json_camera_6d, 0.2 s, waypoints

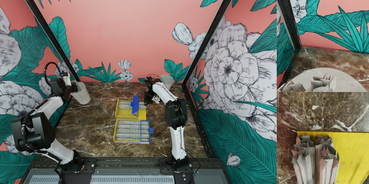R 58 93 845, -26 62 74, -2 76 -65, 25. L -506 -62 804, -14 -43 89, 99 -11 10, 9. Camera 799, 1 -64 -77
{"right": {"position": [0.058, 0.093, 0.845], "rotation": [0.964, 0.188, 0.188, -0.022, 0.762, -0.647], "gripper": 0.025}, "left": {"position": [-0.506, -0.062, 0.804], "rotation": [-0.056, -0.898, -0.437, 0.989, -0.111, 0.102], "gripper": 0.009}}

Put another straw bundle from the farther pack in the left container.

{"right": {"position": [0.058, 0.092, 0.845], "rotation": [0.964, 0.188, 0.188, -0.022, 0.763, -0.646], "gripper": 0.027}, "left": {"position": [-0.518, -0.055, 0.808], "rotation": [-0.126, -0.889, -0.440, 0.985, -0.164, 0.049], "gripper": 0.003}}
